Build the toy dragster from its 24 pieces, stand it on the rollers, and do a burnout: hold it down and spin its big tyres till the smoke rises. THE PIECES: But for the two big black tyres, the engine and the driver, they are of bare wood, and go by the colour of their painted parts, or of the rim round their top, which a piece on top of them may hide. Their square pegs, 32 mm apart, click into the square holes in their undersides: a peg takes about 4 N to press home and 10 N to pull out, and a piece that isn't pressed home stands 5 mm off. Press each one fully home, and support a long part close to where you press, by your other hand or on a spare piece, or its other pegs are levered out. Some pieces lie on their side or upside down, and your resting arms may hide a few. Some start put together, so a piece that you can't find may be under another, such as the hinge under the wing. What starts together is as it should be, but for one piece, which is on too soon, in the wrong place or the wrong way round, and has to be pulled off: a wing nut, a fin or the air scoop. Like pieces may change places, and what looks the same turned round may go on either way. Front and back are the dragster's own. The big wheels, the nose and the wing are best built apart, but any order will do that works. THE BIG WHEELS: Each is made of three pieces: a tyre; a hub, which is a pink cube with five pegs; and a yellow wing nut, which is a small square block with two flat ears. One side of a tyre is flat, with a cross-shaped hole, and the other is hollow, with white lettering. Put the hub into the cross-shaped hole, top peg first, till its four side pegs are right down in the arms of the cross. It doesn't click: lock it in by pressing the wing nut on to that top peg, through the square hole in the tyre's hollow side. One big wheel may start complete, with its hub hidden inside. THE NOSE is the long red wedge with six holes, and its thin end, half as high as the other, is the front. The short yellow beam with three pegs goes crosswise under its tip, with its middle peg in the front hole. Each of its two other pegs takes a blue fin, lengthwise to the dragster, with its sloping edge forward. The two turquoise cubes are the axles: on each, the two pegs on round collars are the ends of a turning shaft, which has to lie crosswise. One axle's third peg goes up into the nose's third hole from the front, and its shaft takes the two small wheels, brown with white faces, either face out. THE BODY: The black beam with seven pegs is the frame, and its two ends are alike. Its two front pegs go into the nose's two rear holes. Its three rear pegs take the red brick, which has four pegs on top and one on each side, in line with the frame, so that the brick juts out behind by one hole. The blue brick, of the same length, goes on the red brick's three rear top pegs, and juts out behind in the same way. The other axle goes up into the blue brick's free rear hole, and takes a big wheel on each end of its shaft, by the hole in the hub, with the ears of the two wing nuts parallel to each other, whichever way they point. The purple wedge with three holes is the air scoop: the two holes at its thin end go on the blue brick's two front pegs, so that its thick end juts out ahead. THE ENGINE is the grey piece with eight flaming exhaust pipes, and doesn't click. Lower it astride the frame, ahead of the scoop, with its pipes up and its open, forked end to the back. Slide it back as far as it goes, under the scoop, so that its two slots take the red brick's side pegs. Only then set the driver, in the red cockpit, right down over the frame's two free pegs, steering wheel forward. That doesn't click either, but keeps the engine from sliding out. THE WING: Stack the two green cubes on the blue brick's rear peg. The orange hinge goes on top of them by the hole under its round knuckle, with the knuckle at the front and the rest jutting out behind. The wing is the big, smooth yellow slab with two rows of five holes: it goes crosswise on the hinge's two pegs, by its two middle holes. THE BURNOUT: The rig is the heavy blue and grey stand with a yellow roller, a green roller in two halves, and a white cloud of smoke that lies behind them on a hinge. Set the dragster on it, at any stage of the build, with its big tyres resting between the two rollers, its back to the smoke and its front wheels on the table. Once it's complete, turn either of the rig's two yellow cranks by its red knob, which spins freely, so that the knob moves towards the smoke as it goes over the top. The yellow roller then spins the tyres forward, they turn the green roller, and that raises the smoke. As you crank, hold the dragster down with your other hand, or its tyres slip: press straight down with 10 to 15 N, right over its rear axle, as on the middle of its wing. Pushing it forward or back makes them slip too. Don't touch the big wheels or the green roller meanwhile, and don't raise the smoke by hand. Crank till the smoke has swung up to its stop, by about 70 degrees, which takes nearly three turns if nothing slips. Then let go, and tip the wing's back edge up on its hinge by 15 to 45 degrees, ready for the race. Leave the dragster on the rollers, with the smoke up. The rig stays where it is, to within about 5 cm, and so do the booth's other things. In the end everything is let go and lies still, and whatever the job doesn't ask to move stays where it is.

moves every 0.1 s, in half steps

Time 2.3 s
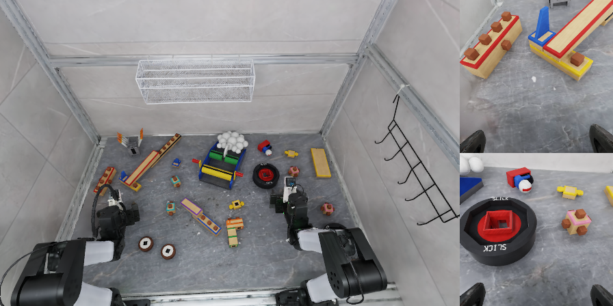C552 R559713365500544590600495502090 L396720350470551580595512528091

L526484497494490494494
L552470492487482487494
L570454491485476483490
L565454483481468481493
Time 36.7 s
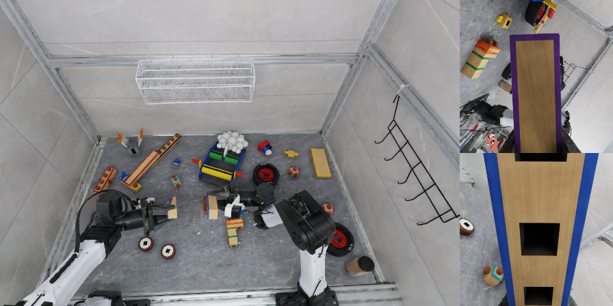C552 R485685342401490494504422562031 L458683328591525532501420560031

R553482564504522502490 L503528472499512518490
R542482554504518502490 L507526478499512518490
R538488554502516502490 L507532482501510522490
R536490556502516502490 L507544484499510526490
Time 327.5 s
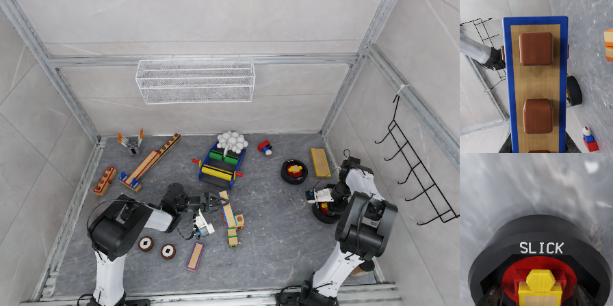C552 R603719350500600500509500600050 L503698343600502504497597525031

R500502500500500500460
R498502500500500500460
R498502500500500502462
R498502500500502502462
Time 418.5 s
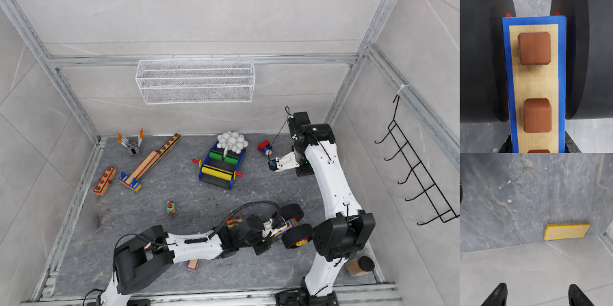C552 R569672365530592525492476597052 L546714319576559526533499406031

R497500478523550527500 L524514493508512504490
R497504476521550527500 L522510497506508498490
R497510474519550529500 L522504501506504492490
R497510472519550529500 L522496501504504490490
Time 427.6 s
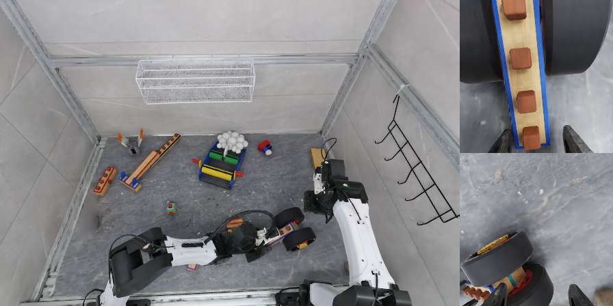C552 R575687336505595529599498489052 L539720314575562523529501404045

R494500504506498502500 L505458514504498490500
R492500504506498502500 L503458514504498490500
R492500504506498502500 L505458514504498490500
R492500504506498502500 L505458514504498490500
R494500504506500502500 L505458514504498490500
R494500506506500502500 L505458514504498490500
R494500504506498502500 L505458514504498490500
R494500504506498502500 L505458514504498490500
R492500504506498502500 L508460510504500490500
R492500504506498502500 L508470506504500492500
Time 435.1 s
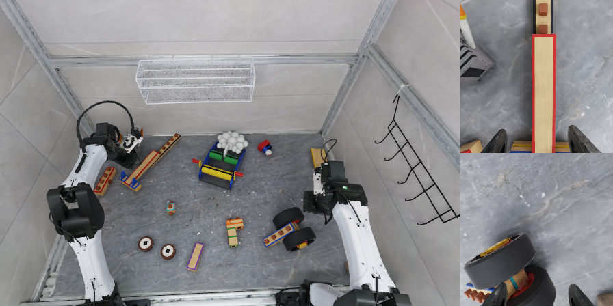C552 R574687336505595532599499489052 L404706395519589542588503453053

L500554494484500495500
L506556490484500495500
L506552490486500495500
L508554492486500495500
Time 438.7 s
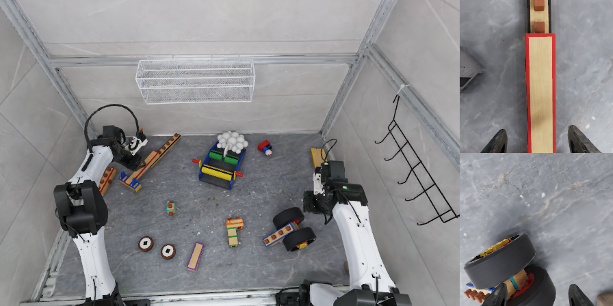C552 R574687336505595532599499489052 L406713397520589540587502451053

L506534490490498498500
L506534490490498498500
L506534490490498498500
L506534490490498498500
L506534490490498498500
L506534490490498498500
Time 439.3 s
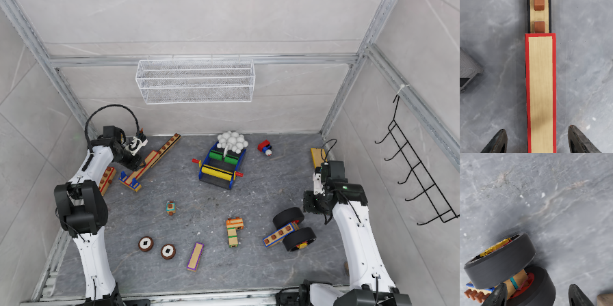C552 R574687336505595532599499489052 L406714397520590539587502451053

L506530490490498498500
L504522492492498500500
L502508494
L500500496
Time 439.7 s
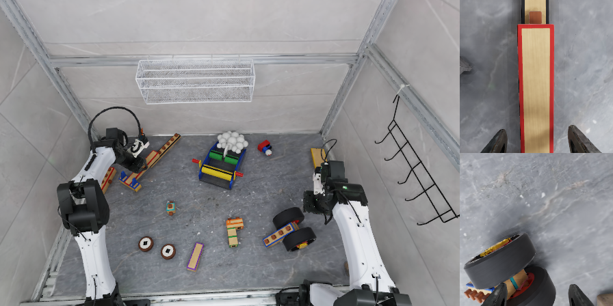C552 R574687336505595532599499489052 L407717396521591537588499452053

L500500496
L498500496
L498500496
L498500496
L498500496
L498500496
L498500496
L498500496
L498500496
L500510500
L502518504
L502520504
L502520508
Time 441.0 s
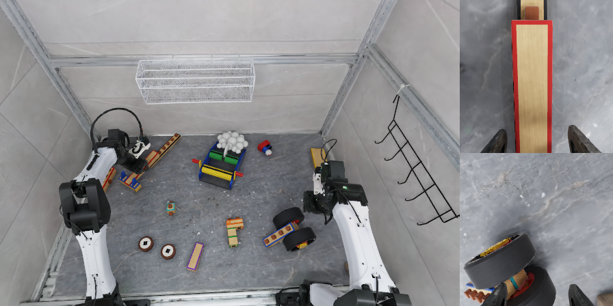C552 R574687336505595532599499489052 L408720396521591535588498452053

L502514510
L499512512
L499512512
L499514512
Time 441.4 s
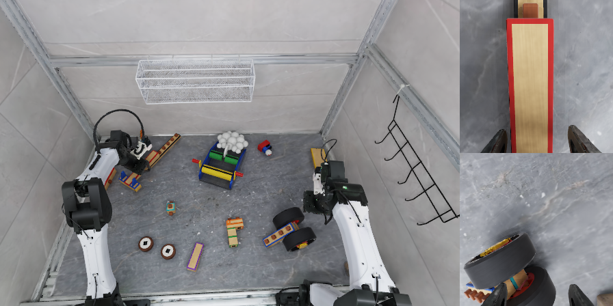C552 R574687336505595532599499489052 L409722397521591535588498452053

L498510510
L498508510
L498502510
L498502508
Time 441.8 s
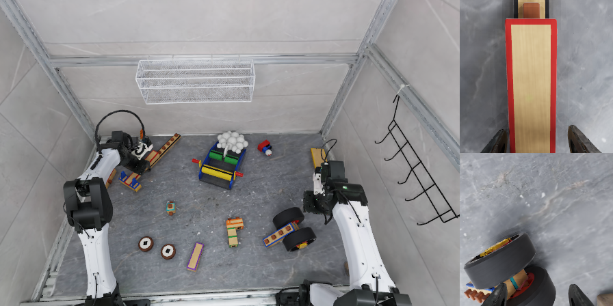C552 R574687336505595532599499489052 L409724398521591535588498452053

L496500506
L496498506
L496496506
L496496506
L496496506
L496496506
L496496504
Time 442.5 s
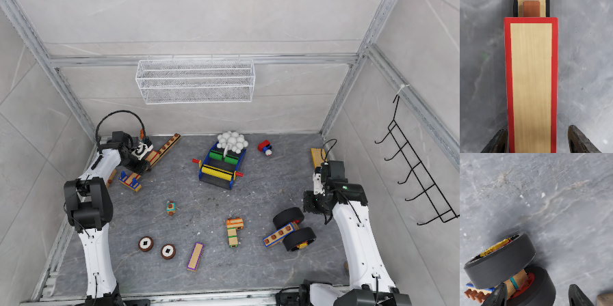C552 R574687336505595532599499489052 L409724398521591535588498452053

L496496506
L496496504
L498496504
L498496504
L498496504502500500460
L498496504502500500460
L498496504502500500466
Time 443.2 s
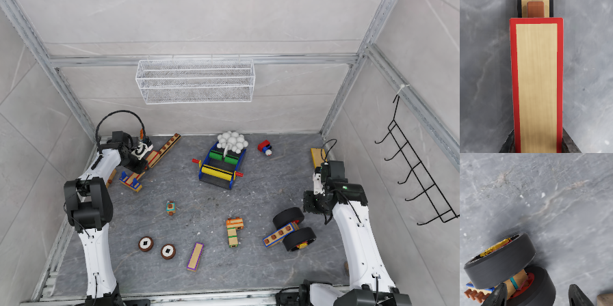C552 R574687336505595532599499489052 L409724398520591535588499452031

L498496502502500500469
L498496502502500500469
L498496502502500500469
L498496502
L498496502
L498496502
L500496502
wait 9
L500472502
L502446502504502500490
L502420502506502498490
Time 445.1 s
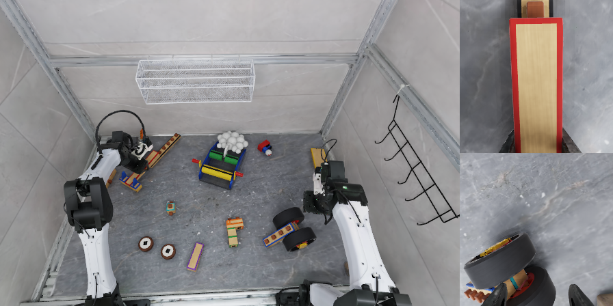C552 R574687336505595532599499489052 L409724398520591535588499452031

L504398502508502498490
R478476489500494494500 L512376495510512498490
R455454476498488490500 L523362483512522499490
R437438475504484490505 L530374465510526496490
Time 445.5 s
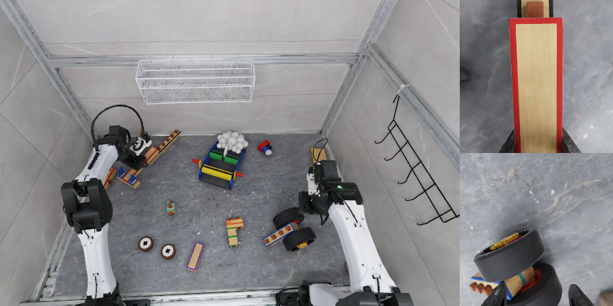C552 R568685335504595531600497496053 L409715398521591535586500449031

R437428479510486490505 L538392456508528494490
R447434480512492493500 L540416452506526494490
R443454487514494495500 L542438448502526492490
R438470495518494497500 L544450446500526492490
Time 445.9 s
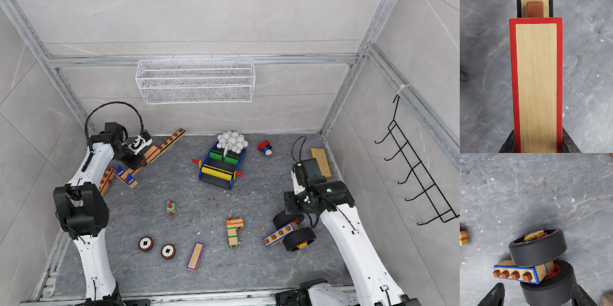C552 R555678333502593537600495508057 L413707392526590534581499441031

R430478503520492499500 L544450448500526492490
R456480508518498501500 L536448462504520492490
R456494508516498501507 L540438452506524492490
R448504506516496499507 L547432438506530492490
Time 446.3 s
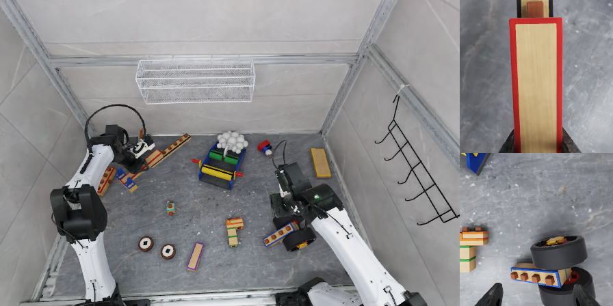C552 R545677332499591542599494515061 L416705385530591530575497434031

R430514503516492497500 L556428422506536494490
R450508506514496499500 L549432440506532494490
R451506512514498499500 L549442436506534492490
R443506511516496499500 L549454430504534492490
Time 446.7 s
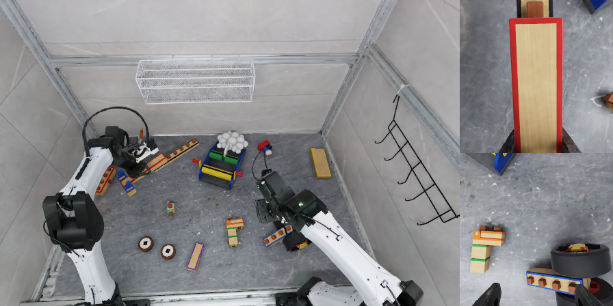C552 R535679331496589545597493522063 L422700378533590528567498426031

R428510507516492499500 L554462412502538492490
R450508508514496499500 L547458436504530492490
R452506510516498501507 L549456436506532492490
R444504509518494501507 L553462430504536492490
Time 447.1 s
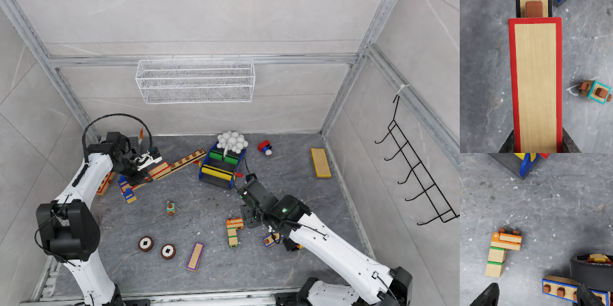C552 R523682329492587549595492531068 L427698367537590523555498417031

R424508505518490501500 L556470414500540492490
R446506510514494501500 L545468436502530492490
R445500512516496501500 L543472438504530490490
R439494511520494503500 L545480438506532490490
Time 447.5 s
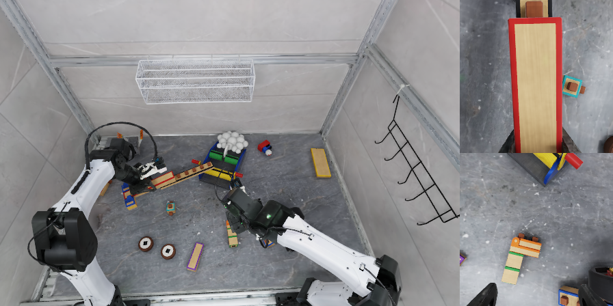C552 R512684328488585552592490538069 L432698358540590517543498410031

R421492510522492505500 L551486430506536490490
R435488513518494507500 L546480448508530490490
R435486515520492505507 L542482456508528490490
R427484515522488503507 L540488460508526492490
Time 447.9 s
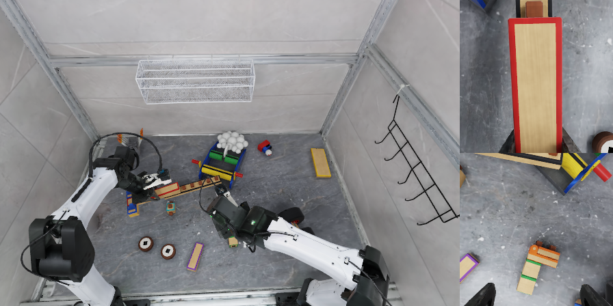C552 R502687327484583554588488545074 L437700350542590513531499405031

R409486510524482501500 L542496452508528492490
R431480513520486503500 L536490462506522492490
R431478515520488505500 L528492467504518494490
R425476515522486505500 L521496471500514498490
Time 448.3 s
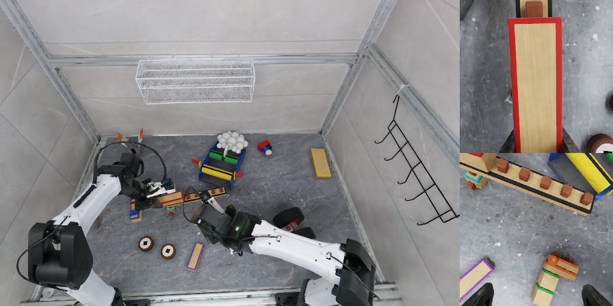C552 R491689325479580556583485553075 L441703345543590510522501402031

R407480512524482505500 L520506461496514500490
R429480511520486505500 L516500467496512500490
R429480513520488505500 L509498472498510500490
R421476512522488507500 L505500480500508502490
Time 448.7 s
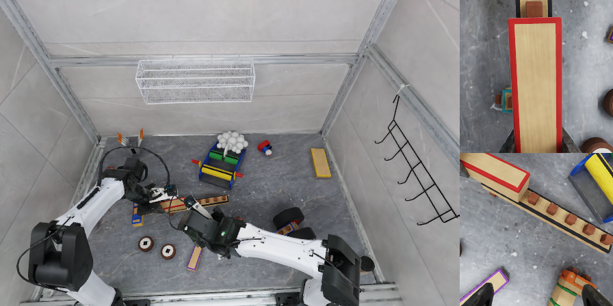C552 R480692324475578557578481560075 L443707341543590506518498402031

R404480508522484507500 L505506476498506504490
R400492505522482507500 L505508478498506502490
R404498508522484507500 L503504484
R405500510522484507500 L502500490
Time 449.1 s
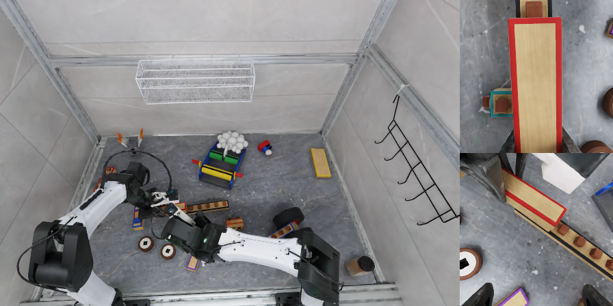C552 R467697322469575558571478567075 L443711339541591505517497401031

R407508510522486509500 L502498494
R411512510522486509500 L502498494
R425508511520490509500 L502498492
R429508511518490511500 L502498492
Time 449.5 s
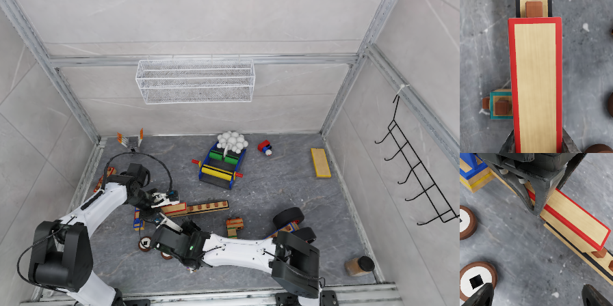C552 R458704320465573558565474572075 L443712339541591506517499401031

R433502513517492513500 L502498490
R445492514515496513500 L502496492
R451492514514496511500 L502494490
R453488512514496511500 L502494490
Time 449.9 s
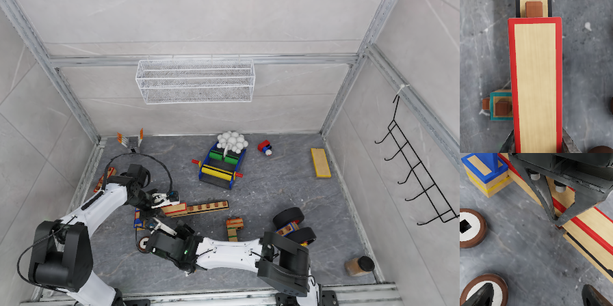C552 R451710320461571559561472574075 L443713339542591507517499401031

R459484514512498511500 L503494488
R461486512512498509500 L503492488
R465486512512498509500 L503492488
R467484513510500508500 L503492488
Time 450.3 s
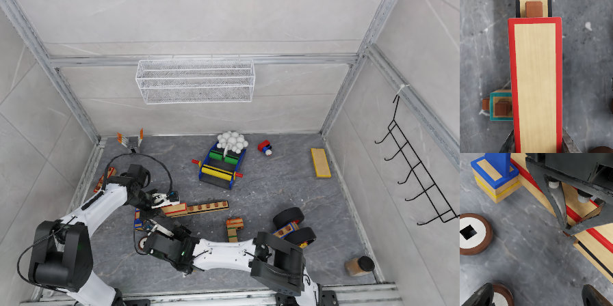C552 R448712320460570559560472575075 L443713339542591507517500401031

R469484511510500508500 L503492488
R471484511510500508500 L503492488
R471484511510500508500 L503492488
R471484511510500508500 L503492488
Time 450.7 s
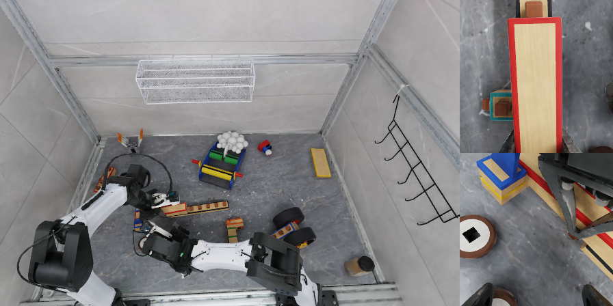C552 R447714320459570559559471576076 L443713339542591506516499401031

R477484511501502512500 L502492492
R483480511495506518500 L502492494
R485478511495506518500 L502490500
R486476509497504516500 L504490502
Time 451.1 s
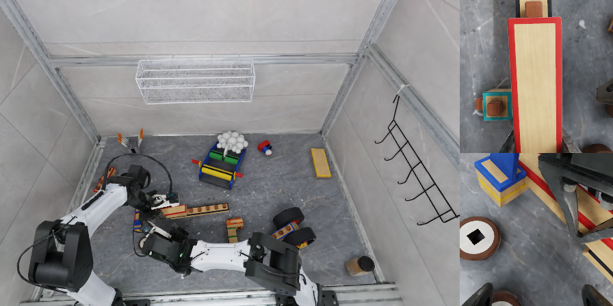C552 R446714319457570557560474576076 L443713338541591504515498401031

R488478509499504512500 L504490502
R490478510502504510500 L504490504
R491478512502504510500 L504490504
R491478512502504510500 L504490504
R491478512502504510500 L504490504
R491478512502504510500 L504490504
R491478512502504510500 L502490504
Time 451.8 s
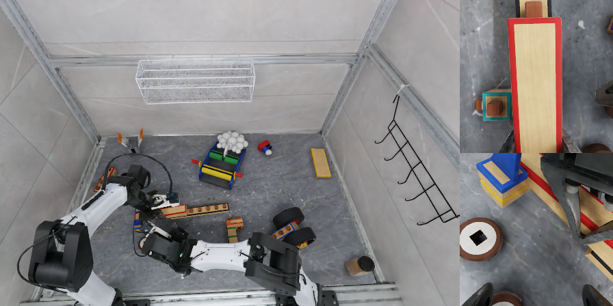C552 R445714319457570557560475576076 L443713338541591504515498401031

R491478512502504510500 L502492504
R491478512502504508500 L502494502
R494480510502502508500 L502496502
R494482506502502506500 L502496502
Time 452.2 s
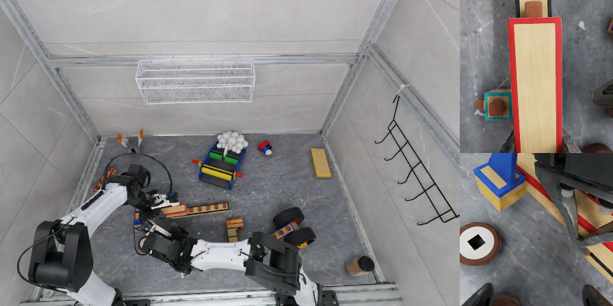C552 R445714320456569557561476575076 L443713338541591504515498401031

R494482504 L502496502
R496484502 L502496502
R496484502 L502496502
R496484502 L502496502
R496484502 L502496500
R496484502
R496484502
R496486502
R496486502
R496486502
R496486502
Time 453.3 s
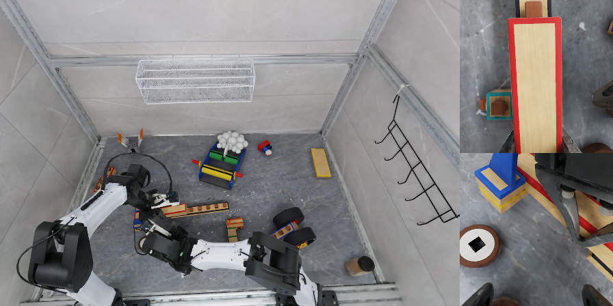C552 R445714320455569557562477575076 L443712338542591505515498401031

R496486502
R496486502
R496486502
R496486502
R496486502 L509498520500496502490
R498488502 L518494541502492504490
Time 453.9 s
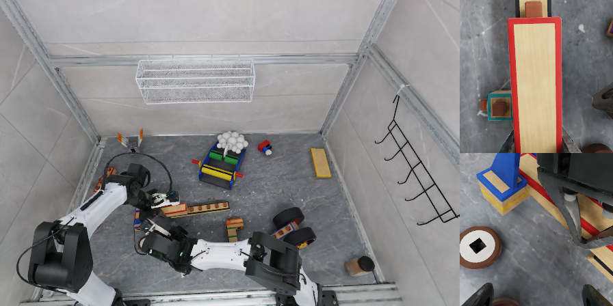C552 R444713320455568558562477575076 L444711339542591506515499401031

R498490502 L526500551502494504490
R500496502 L528518547498498506490
L522534537494500506490
L521534533494502506490
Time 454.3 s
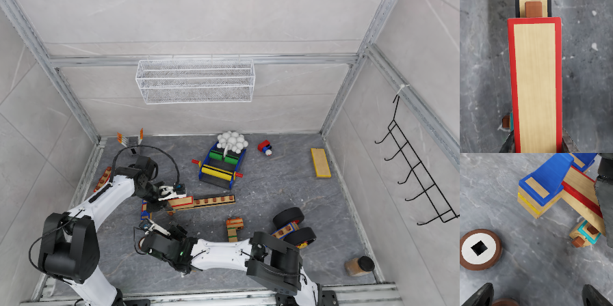C552 R444712320454568558562478575076 L449710345543590506513500401031

L511526525496500506490
L509522524498498506490
L507522520498498506490
L505524518498498506490
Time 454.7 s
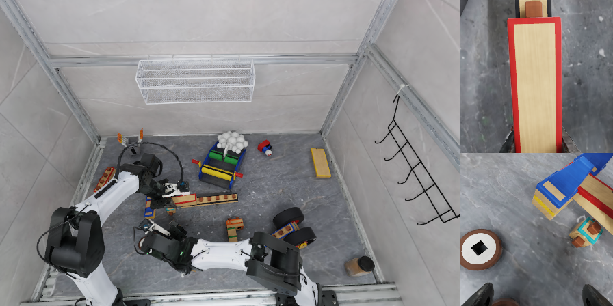C552 R444712320454568558562478575076 L452710348543590506512501401031

L501532514496496506490
L497536512496496506490
L497538512498496506490
L495538512498496506490
